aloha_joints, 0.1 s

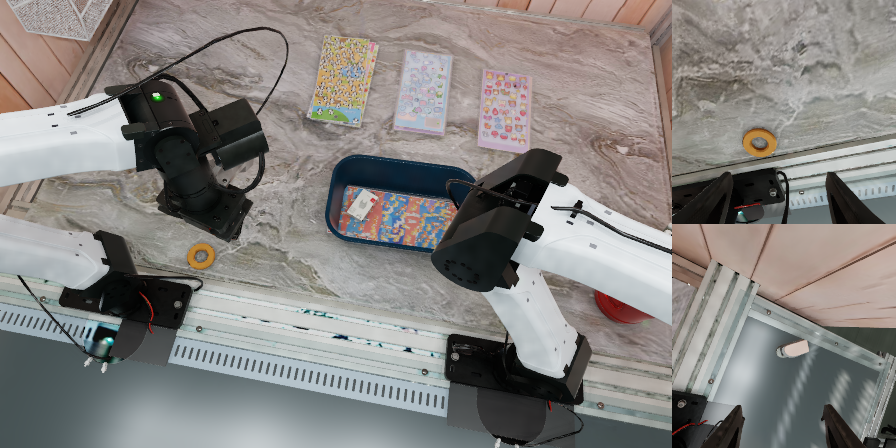R joints -112 50 57 -68 0 -48, -76 -494 195, -18 -45 -87, -86 -36 36, 57. L joints -51 68 50 -71 -1 -36, 112 170 96, 1 0 -100, -26 -97 0, 67. Camera -145 -60 725, 42 8 -91, 18 -98 0
[-0.889, 1.186, 0.869, -1.243, -0.010, -0.628, 0.74, -1.957, 0.878, 0.993, -1.182, -0.006, -0.846, 0.63]

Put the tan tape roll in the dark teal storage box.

[-0.853, 1.131, 0.791, -1.224, -0.003, -0.581, 0.75, -1.958, 0.881, 0.961, -1.145, -0.010, -0.859, 0.63]
